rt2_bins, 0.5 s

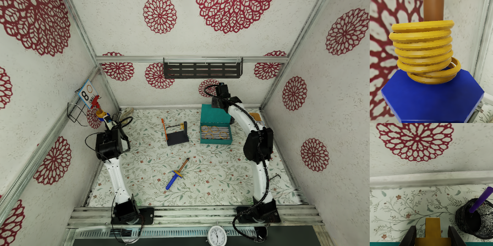R 604 -168 212, 76 -5 -64, -6 -100 0, 34. L 524 554 120, 70 71 9, 71 -70 1, 19. Camera -127 54 885, 64 -1 -77, -1 -100 0

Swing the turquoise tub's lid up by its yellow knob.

0 128 128 128 128 126 128 106 128 128 132 130 123 128 102
